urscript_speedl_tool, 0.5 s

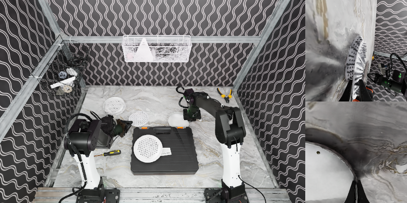R 238 857 548, 3 100 7, 100 -3 -6, 4. L -138 846 523, 64 38 67, 23 -93 30, 14. Camera 879, 0 77 64, 100 0 0

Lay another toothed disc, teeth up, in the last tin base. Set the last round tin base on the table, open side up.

speedl(in_tool([0.000, 0.002, 0.001, -0.01, 0.00, 0.00]), a=5) # right
rq_move(255) # right
speedl(in_tool([-0.001, 0.025, -0.009, -0.03, 0.00, 0.01]), a=5) # left
rq_move(255) # left
